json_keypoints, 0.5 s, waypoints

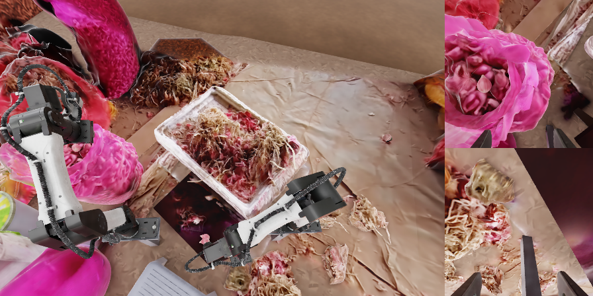R -85 -90 358, 2 -6 -100, 98 22 0, 66. L 242 401 649, 47 20 -86, 9 -98 -17, 53. Camera -174 -36 1244, 50 -1 -86, -4 -100 -1
{"right": {"points": [-86.9, -82.8, 477.8, -126.7, -99.1, 357.9, -43.1, -80.2, 358.2]}, "left": {"points": [186.3, 377.2, 752.4, 246.0, 364.7, 642.7, 239.0, 436.6, 655.2]}}

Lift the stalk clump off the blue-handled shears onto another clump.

{"right": {"points": [-110.5, -115.7, 455.0, -154.6, -161.1, 344.5, -103.8, -93.8, 329.7]}, "left": {"points": [158.0, 280.4, 714.4, 187.8, 242.7, 598.3, 224.2, 306.0, 610.8]}}
